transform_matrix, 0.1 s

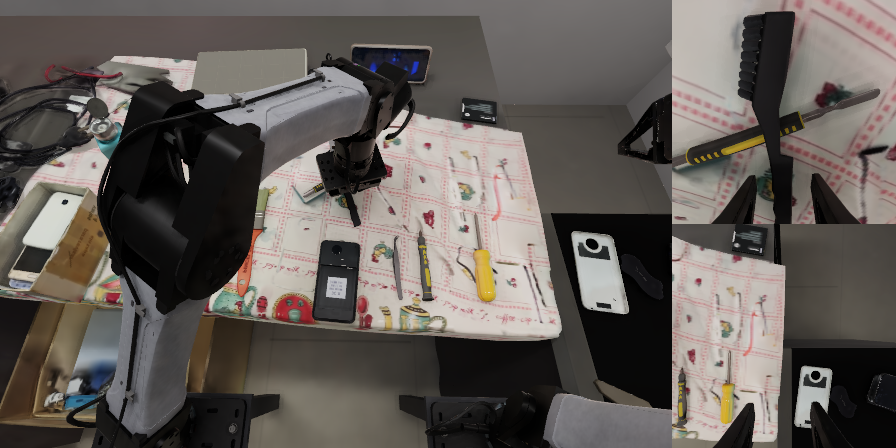R 319 -365 221, 41 1 -91, 0 -100 -1, 41. L 380 -13 19, 9 5 -99, 29 -96 -2, 41. Camera 56 -3 551, 43 2 -90, 2 -100 -1
right matrix: 0.912 -0.002 0.410 0.319 -0.005 -1.000 0.008 -0.365 0.410 -0.009 -0.912 0.221; gripper: 0.041
left matrix: 0.954 0.286 0.091 0.380 0.283 -0.958 0.050 -0.013 0.102 -0.021 -0.995 0.019; gripper: 0.041

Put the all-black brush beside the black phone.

right gripper: 0.042
left matrix: 0.955 0.282 0.088 0.377 0.277 -0.959 0.066 -0.012 0.103 -0.039 -0.994 0.015
